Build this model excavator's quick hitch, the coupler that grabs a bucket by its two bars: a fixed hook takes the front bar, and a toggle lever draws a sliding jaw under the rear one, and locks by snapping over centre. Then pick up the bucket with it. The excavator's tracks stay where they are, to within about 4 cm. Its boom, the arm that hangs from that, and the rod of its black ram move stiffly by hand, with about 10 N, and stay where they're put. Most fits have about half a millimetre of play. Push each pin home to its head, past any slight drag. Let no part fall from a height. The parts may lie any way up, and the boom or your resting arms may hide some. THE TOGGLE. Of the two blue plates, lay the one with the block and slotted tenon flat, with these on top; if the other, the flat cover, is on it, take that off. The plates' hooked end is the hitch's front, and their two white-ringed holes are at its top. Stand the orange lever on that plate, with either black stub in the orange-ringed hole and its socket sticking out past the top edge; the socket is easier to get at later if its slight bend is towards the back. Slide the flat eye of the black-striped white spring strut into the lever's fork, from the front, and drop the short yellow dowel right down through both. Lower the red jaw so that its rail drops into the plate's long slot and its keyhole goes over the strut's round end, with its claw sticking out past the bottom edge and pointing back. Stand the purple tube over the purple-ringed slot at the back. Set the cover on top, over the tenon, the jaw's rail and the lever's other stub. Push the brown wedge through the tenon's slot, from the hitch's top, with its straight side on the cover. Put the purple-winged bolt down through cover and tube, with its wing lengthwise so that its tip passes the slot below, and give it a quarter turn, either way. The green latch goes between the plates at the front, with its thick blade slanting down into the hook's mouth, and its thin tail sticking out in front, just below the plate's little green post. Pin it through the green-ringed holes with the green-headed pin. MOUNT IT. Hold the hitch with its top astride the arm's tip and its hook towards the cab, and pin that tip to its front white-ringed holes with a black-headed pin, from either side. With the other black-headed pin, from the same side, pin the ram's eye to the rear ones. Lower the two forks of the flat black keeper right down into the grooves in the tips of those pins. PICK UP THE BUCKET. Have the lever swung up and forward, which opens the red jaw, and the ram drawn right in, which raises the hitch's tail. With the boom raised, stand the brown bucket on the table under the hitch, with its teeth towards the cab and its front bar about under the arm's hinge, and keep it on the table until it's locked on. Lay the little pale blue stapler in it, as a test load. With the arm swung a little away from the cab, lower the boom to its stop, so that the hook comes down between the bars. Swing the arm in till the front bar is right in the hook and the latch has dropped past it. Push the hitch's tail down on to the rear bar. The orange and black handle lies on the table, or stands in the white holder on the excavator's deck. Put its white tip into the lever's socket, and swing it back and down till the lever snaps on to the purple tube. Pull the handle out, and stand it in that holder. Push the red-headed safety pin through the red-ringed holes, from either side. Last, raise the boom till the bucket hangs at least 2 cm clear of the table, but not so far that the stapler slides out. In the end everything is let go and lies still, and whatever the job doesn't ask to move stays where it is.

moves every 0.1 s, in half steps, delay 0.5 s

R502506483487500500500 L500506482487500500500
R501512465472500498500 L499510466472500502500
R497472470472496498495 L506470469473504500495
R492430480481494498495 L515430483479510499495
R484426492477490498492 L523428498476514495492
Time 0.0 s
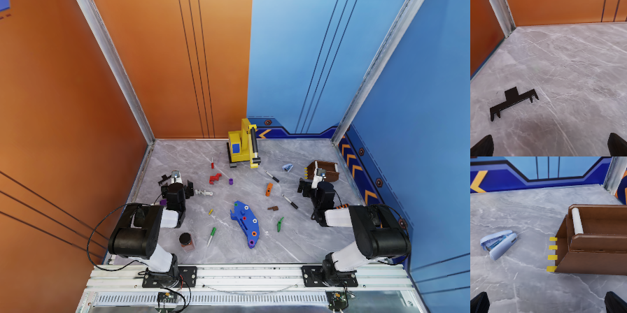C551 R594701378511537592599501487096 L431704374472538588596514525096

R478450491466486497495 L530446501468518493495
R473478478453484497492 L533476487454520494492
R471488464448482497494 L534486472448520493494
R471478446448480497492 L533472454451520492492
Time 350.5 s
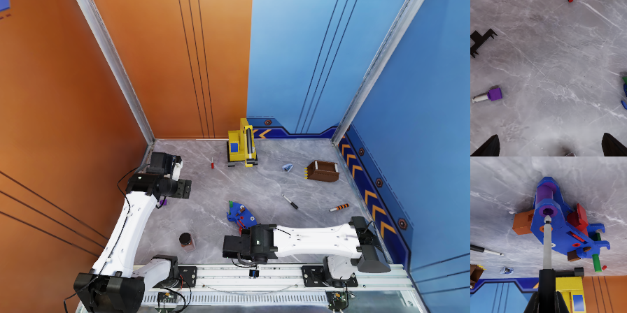C551 R521687308503583555400499508014 L447670345506588547599500487086

R496500503501502503490
R496500503
R496500503
R496500503
R496500503
R496500503
R496500500
R496500500
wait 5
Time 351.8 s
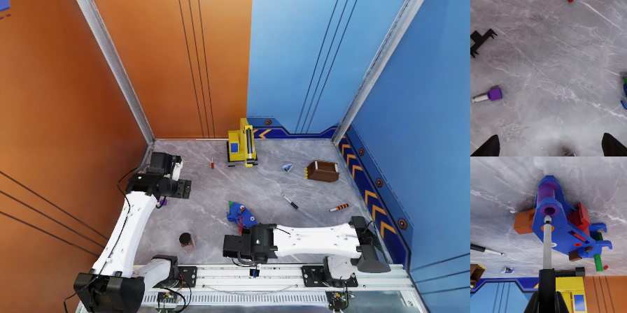C551 R521687309504583555400499508014 L447670345506588547599500487086

R500502500
R500506500499500497490
R500508500
R500510500
R500508500499500497490
R500510500498500495490
R500510500
R500510500
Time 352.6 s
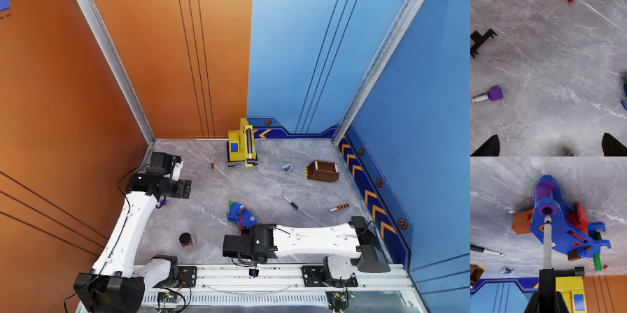C551 R521687309503583556400498509014 L447670345506588547599500487086

R500506500
R500506500499500497490
R500506500
R502506501
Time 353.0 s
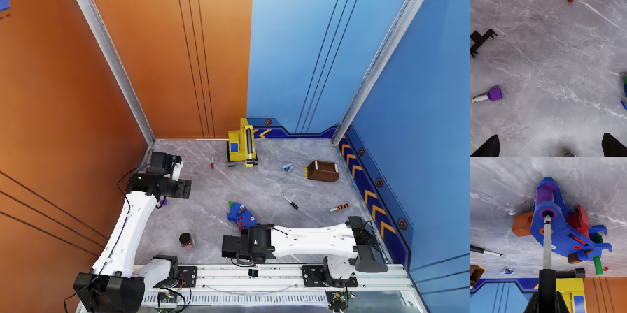C551 R521689309505583556400500509014 L447670345506588547599500487086

hold
hold
hold
hold
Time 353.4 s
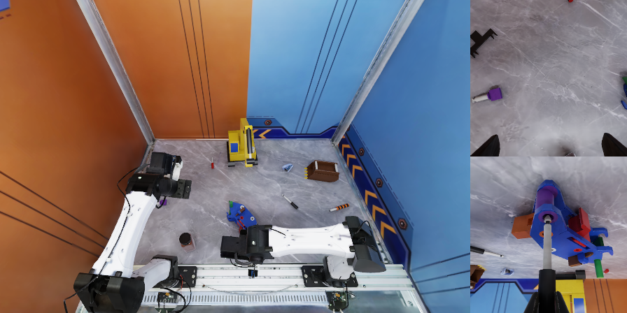C551 R521690309506583555400501509013 L447670345506588547599500487086

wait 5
R498506499499500502490
R496510500500500504490
R496516498
R498518499502498505490
R501518498
R504514497
R504504497
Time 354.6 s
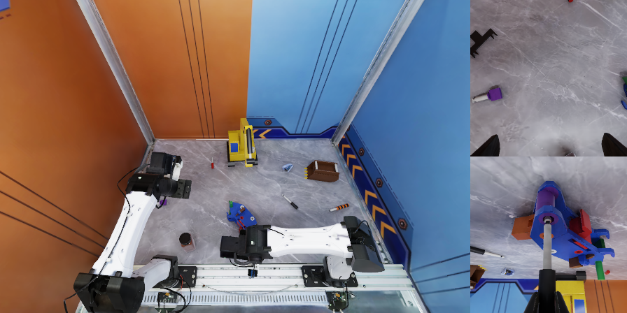C551 R521691309506583555400502509013 L447670345506588547599500487086

R501494498
R499488497
R499486497
R499486497
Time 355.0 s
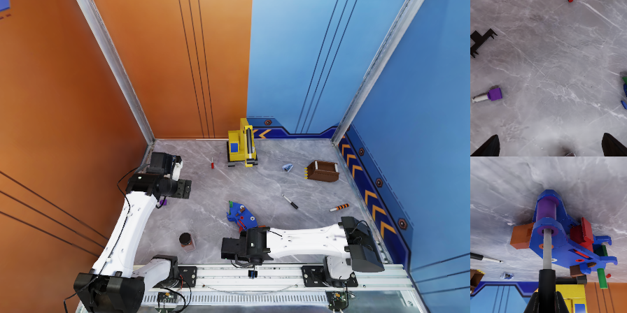C551 R521695309506583555400501509013 L447670345506588547599500487086

R498486499
R498488499
R498492499
hold
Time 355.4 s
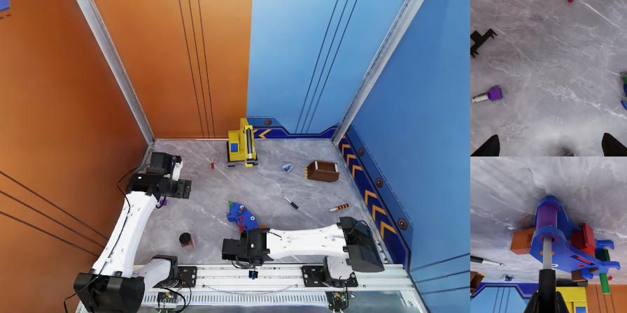C551 R521696309506583555400502509013 L447670345506588547599500487086

hold
hold
R497500496499500497490
R496500494
R493500492
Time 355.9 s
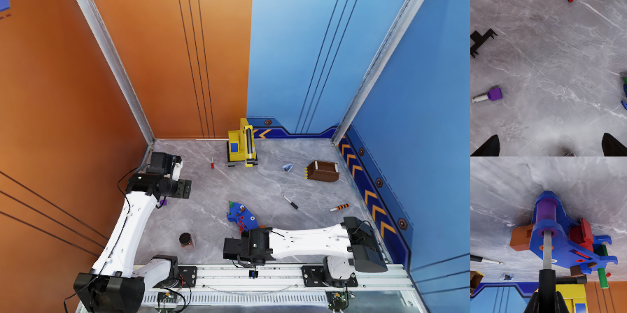C551 R521695309504583556400499509013 L447670345506588547599500487086

R491500491
R490500493
R491500496
R491502496
R493504497
R493504497
R495504497
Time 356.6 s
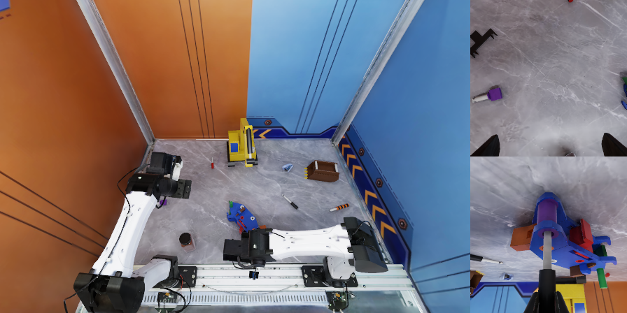C551 R521694309504583556400500508013 L447670345506588547599500487086

R496502498
hold
hold
hold
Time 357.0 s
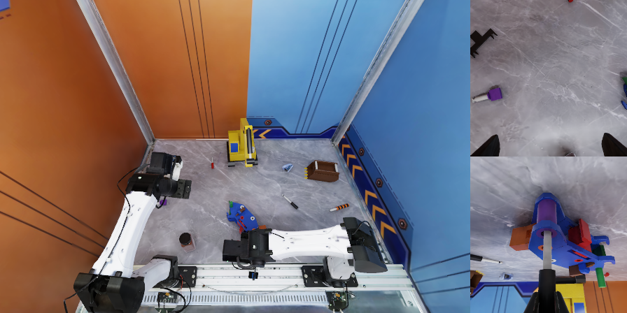C551 R521694308504583556400500508013 L447670345506588547599500487086

hold
R504494500
R510488503500498496490
R513472504
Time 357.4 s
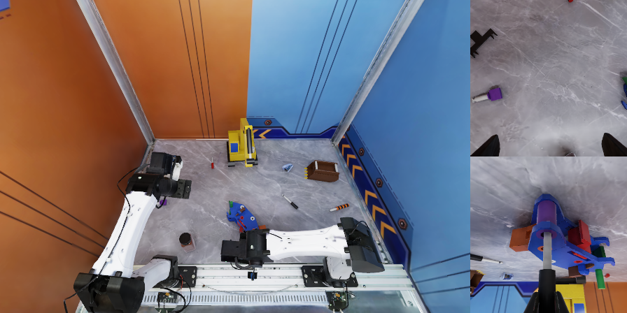C551 R520695308505583556400501509013 L447670345506588547599500487086

R514458502
R515442501495500496490
R518432495493500497490
R517442502473514505490
R521462508455526511490
R531478528439542520490
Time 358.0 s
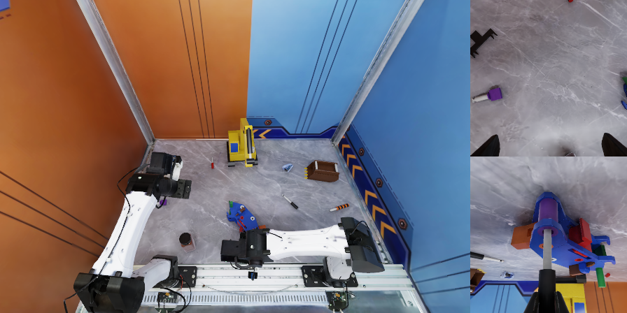C551 R521693308506583556400502509013 L447670345506588547599500487086

R535486539434550526490
R533482538431552533490
R525472532432550540490
R515460534436546549490
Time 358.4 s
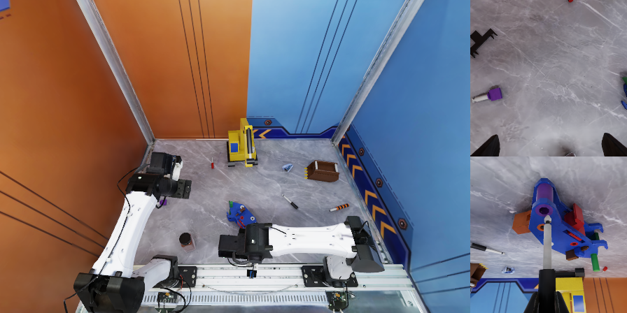C551 R520684308506585552401500512013 L447670345506588547599500487086

R508456535440544556490
R502454543446540561490
R496454549453536566490
R496458560463530569490
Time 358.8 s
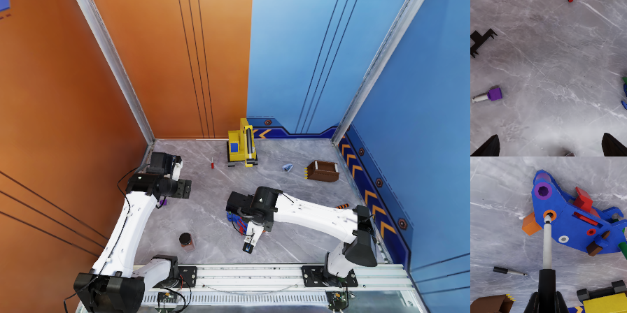C551 R525681320506597525410495542014 L447670345506588547599500487086

R493462570468526571490
R496462582477522576490
R500460593485520577490
R511452596495520580490
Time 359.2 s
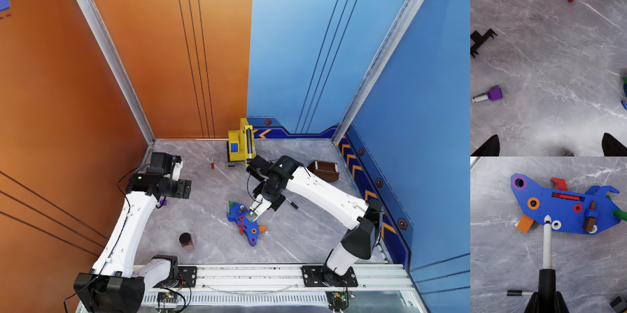C551 R530675331485599502428488569014 L447670345506588547599500487086

R521446599501518580490
R539440599508518581490
R553438598512518581490
R556446591516522568490
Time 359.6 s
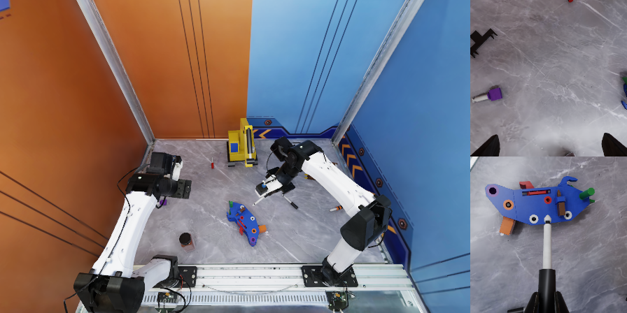C551 R536672344459591493449483584014 L447670345506588547599500487086

R554452581516524554490
R511464541512510539490
R478476509506500529490
R465484494502494523490
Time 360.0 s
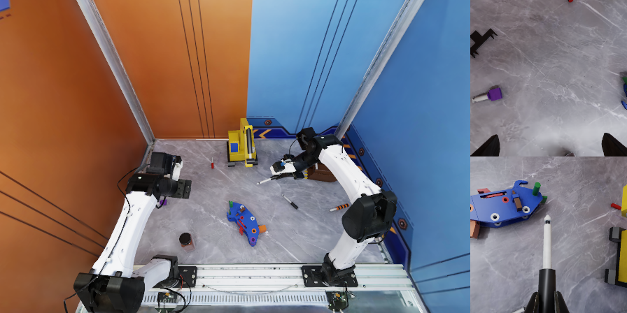C551 R545668361433574502472472592014 L447670345506588547599500487086

R469482490501494521490
R480476495504496520490
R487476496504496520490
R487478494505496518490
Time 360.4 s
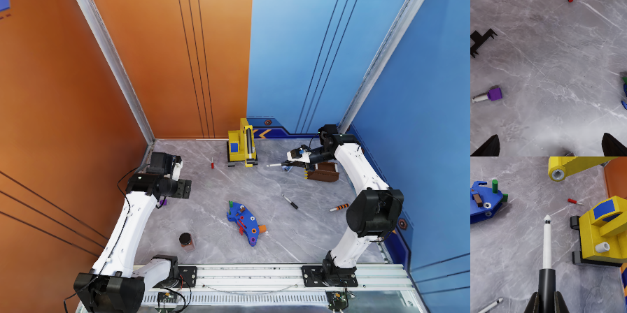C551 R555664372422560517491462592013 L447670345506588547599500487086

R487478494503496517490
R490478493504496515490
R492476494505498513490
R494482495505498509490
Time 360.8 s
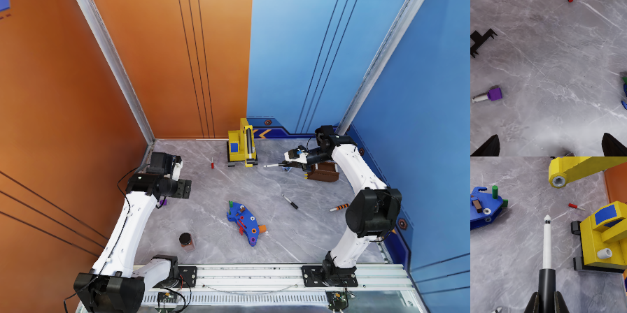C551 R553664372420559515490463592013 L447670345506588547599500487086

R497486496
R499490497
R500496500
hold
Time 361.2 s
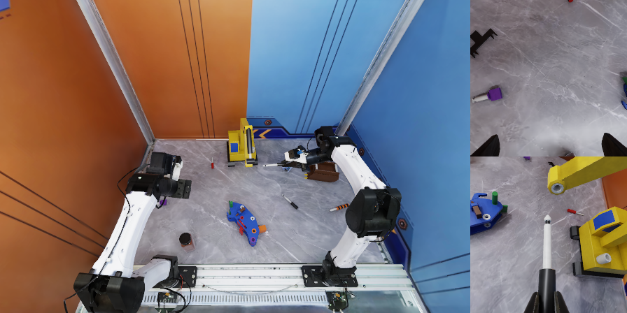C551 R551664372418555514491462592013 L447670345506588547599500487086

hold
hold
L495504502499506506495
L491506505498512514495
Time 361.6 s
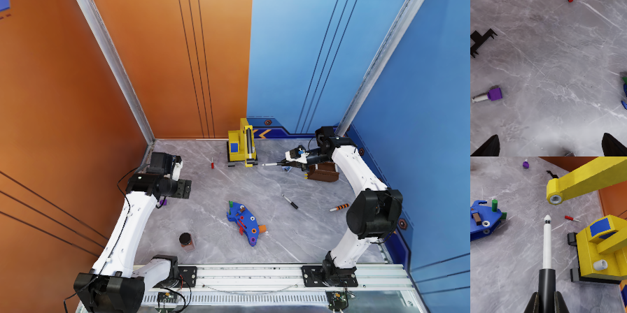C551 R550662371416552514491460591013 L447670345506588547599500487086

L481518513492520525492
L473526518490528535495
L464538525483540545493
L455542529482548551495
L449548533476554555492
L448548535473558556495
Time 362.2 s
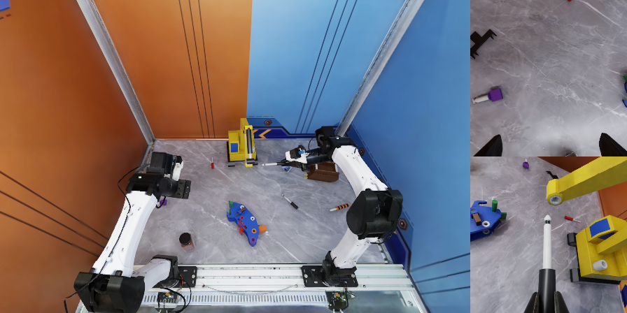C551 R550662371415551515491460591013 L447670345506588547599501486082

L447550532470562554492
L445548531468564553495
L443548526465566550492
L444548524461568548495
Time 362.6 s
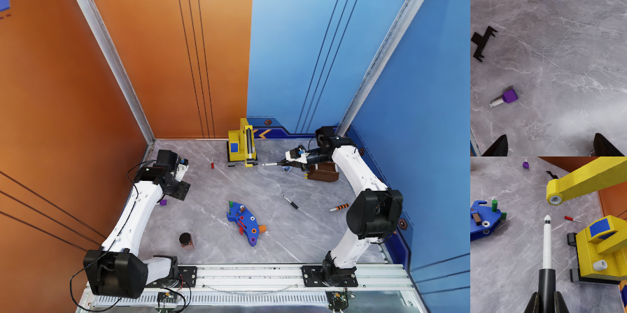C551 R550662371415551515491460591013 L442679348496594535593517466071

L444548520456568545492
L445550518452570544495
L447548512451566538492
L450548507450560534495
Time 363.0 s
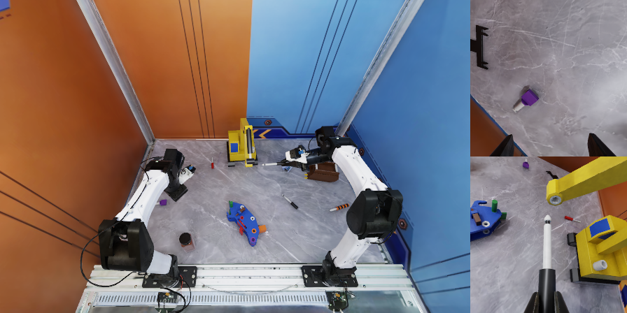C551 R550662371415551515491460591013 L436689351483596522576527441063

L456538503457550526500
L462532500463542522500
L472518498473530516500
L481510498480520510500
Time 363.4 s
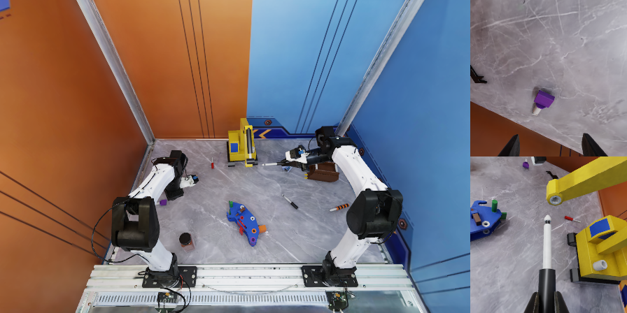C551 R550662371415551515491460591013 L428700354467594507543522412052

L487504496486512506500
L489500495488508506500
L492498494491504505500
L492498494491504505500
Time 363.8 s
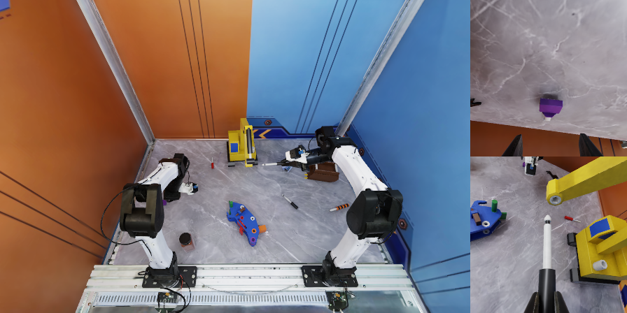C551 R550662371416551515491460591013 L423708355458591498520507402049

L493498492493502505500
L493498492494502504500
L495498493494502504500
L497498492493502501500
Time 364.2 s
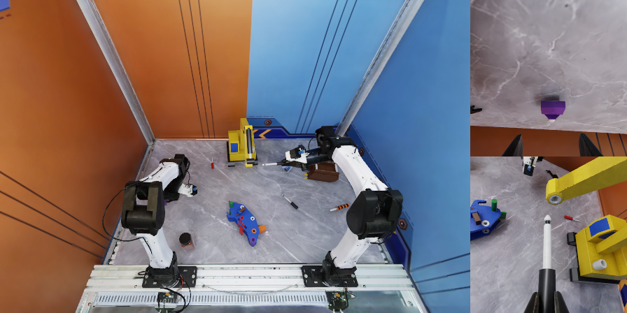C551 R551662371416552515491460591013 L422709355456590497514503401049

L497500492
L499500493
L500500496
hold
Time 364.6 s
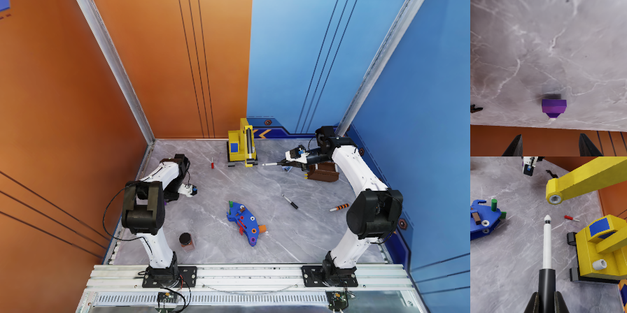C551 R551662371416552515491460591013 L421709355455589497513503401049

hold
hold
hold
L494510508504502500500
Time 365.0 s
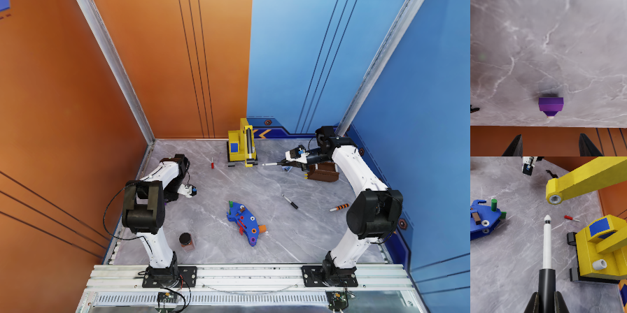C551 R551662371416552515491460591013 L421709355454589495512500401049

L490518517506504501500
L479536512504502502500
L473552500
L473558491
L477550493
L484538497500502500500
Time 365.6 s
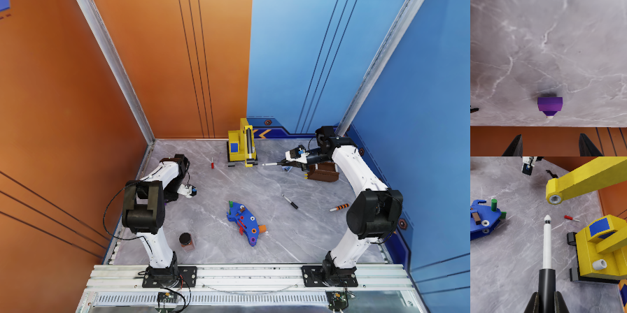C551 R551662371416552515491460591013 L420709355454589495512500401049

L489532495497500501500
L494524495
L496518494
L499512493
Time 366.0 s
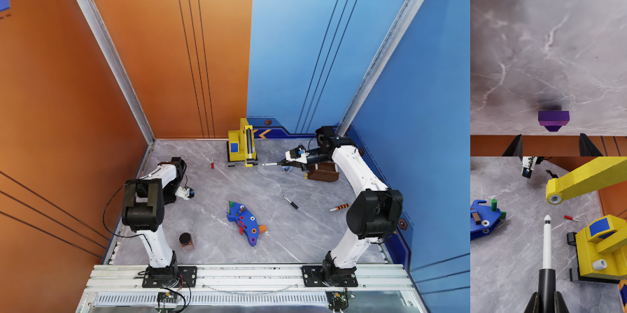C551 R551662371416552515491460591013 L416715355454589494512500401049

L498510495
L499510493
L499510493
L499508493
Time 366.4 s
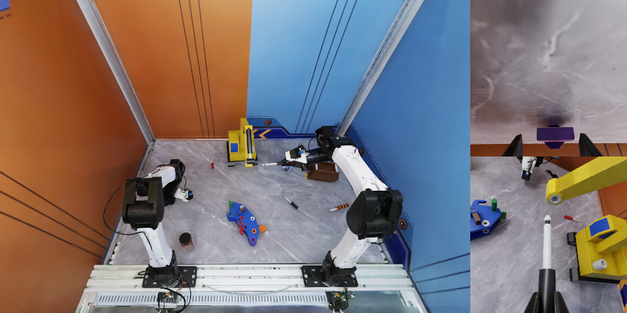C551 R551662371416552515491460591013 L415718355454588494512499401049

L499504497
hold
hold
hold
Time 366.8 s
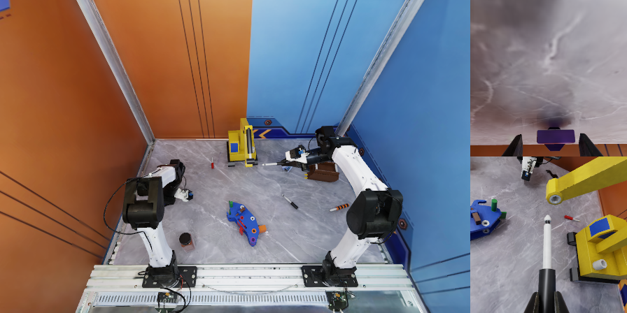C551 R551662371416552515491460591013 L415719355454588494512499401049

hold
L501502498500500500460
L501502498500500500460
L501500498500500500472
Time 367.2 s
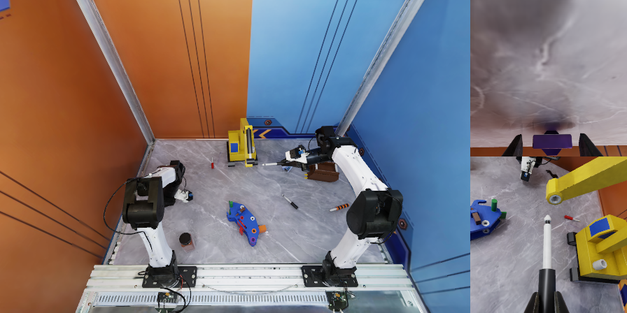C551 R551662371416552515491460591013 L414719354454588493512499401049

L501500498501500498474
L501500498501500498474
L501500498501500498474
L502486492498498499490
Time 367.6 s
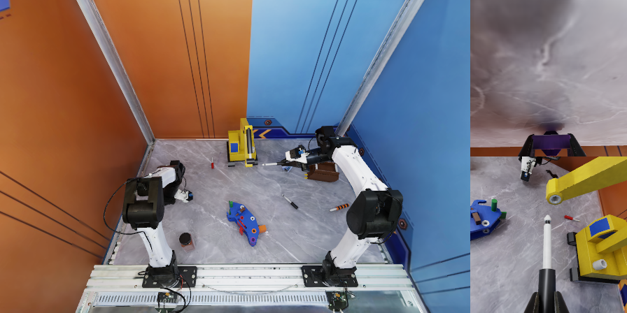C551 R551662371416552515491460591013 L414719354453588493512499401028

L502470486496496498490
L527446504512492497490
L551424529532486498490
L590404552551486496490
L620396564563488493490
L637398552565488485490
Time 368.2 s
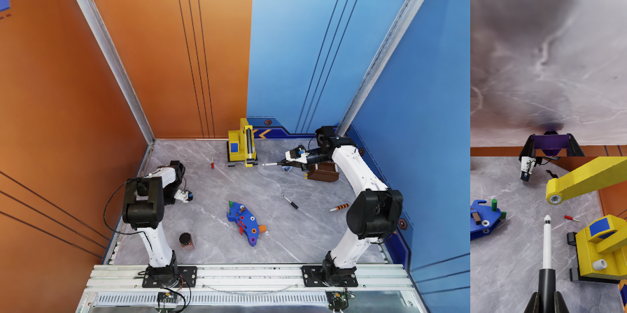C551 R551662371416552515491460591013 L414720353453588493512498401028

L638402540563484479490
L637400528562482472490
L639398520561482465490
L641394508560482458490
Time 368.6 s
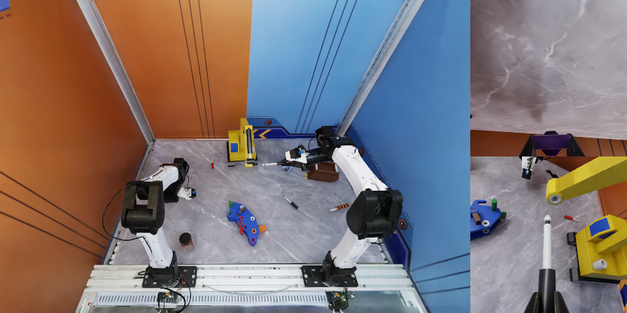C551 R551662371416552515491460591013 L422712356453588501514509401028

L640392499558484453490
L644394491557484445490
L646396488556484438490
L649408481553484428490
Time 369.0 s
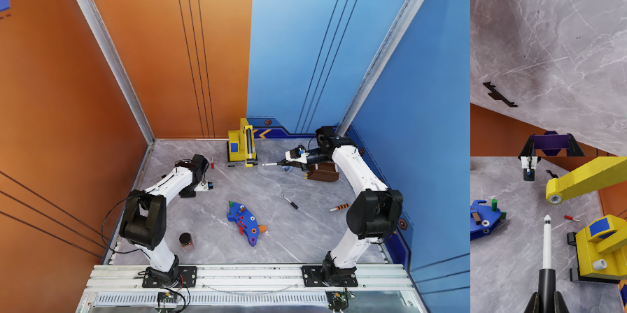C551 R551662371416552515491460591013 L441702360457588521515530406028

L654420474550486420490
L655444459542488413490
L654466447533490412490
L649478434523492407490
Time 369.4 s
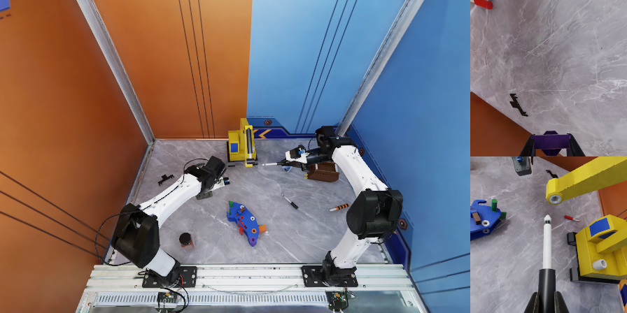C551 R551662371416552515491460591013 L465689357473586544525551417028

L646476426518492402490
L639470414510494396490
L634464405505496393490
L621460396494498393490
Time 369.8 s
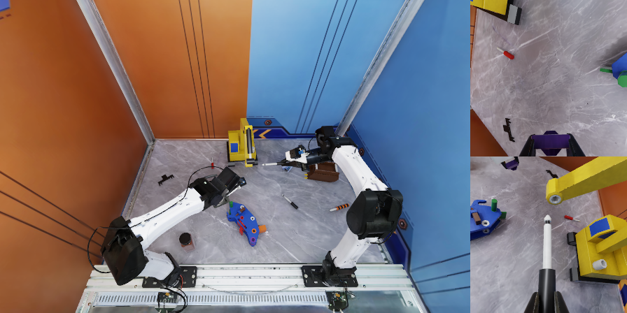C551 R551662371416552515491460591013 L484682351495580559539556427028

L614456388485500393490
L593460394483506405490
L579468400484510419490
L554482439489506444490
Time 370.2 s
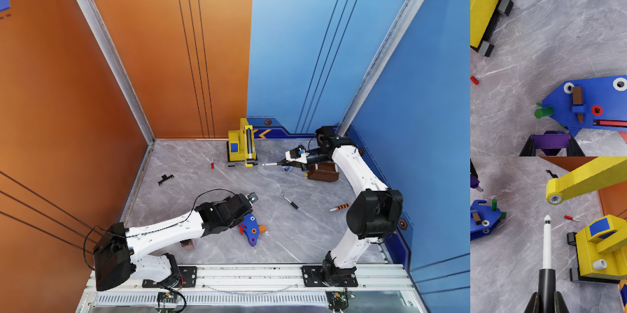C551 R551662371416552515491460591013 L505688333525573563557542429027

L536492471491502463490
L529476494497498470490
L529468499497498474490
L529462499499498475490
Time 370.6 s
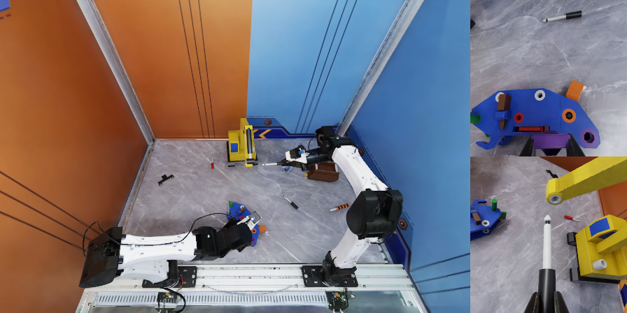C551 R551662371416552515491460591013 L516693314552564557564516425027

L529462499500500478490
L529460499500500478490
L529460499500500478490
L527462500499500479490
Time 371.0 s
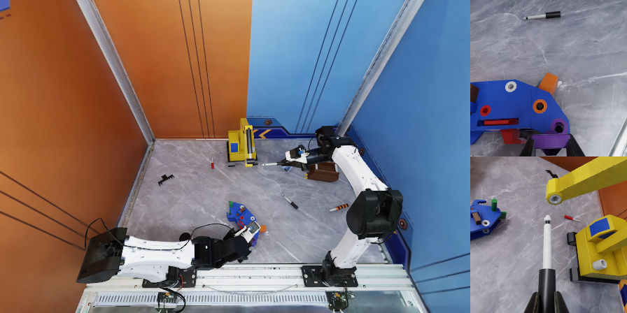C551 R551662371416552515491460591013 L518697308558561553563507423027

L522468500500500482490
L518474500500500487490
L513478500502500492490
L508484502
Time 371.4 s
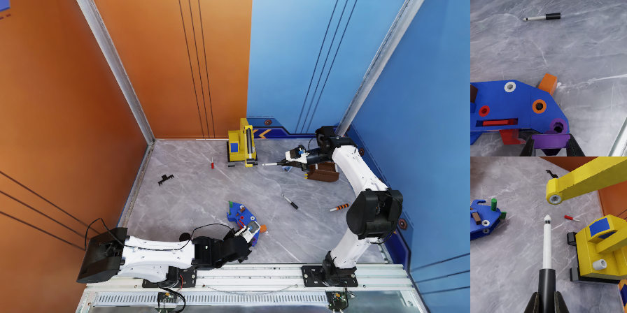C551 R551662371416552515491460591013 L519697308559560553564506423027

L506486501
L502492501
hold
L496504500
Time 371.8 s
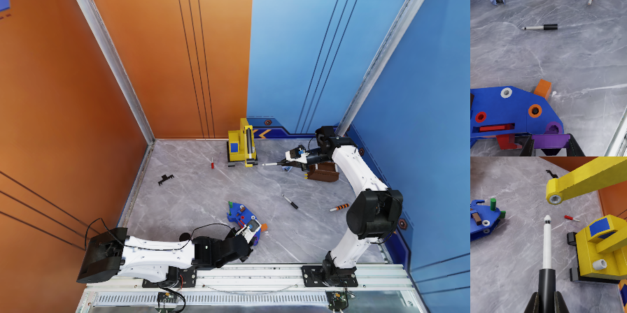C551 R551662371416552515491460591013 L521694309563557554564501423027

L496506500
L496506500
L496504500
L496504500
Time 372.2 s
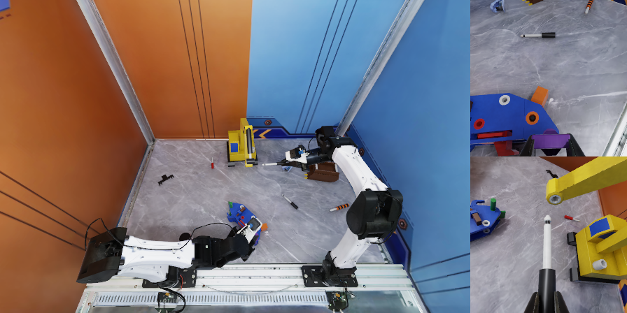C551 R551662371416552515491460591013 L522692309564554554564499423027

L496504500
L496504500
hold
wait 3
L503498504499496497490
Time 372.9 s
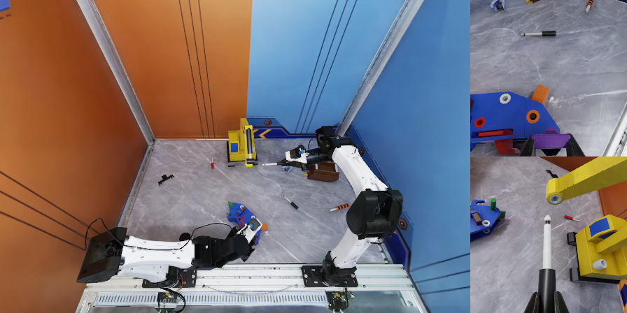C551 R551662371416552515491460591013 L522692309564555554564500424027

L505498507499492497490
L509498509499488497490
L515500510499488497490
L514504507501490498490
L515506505500492500490
L512502503499494497490
L510498503
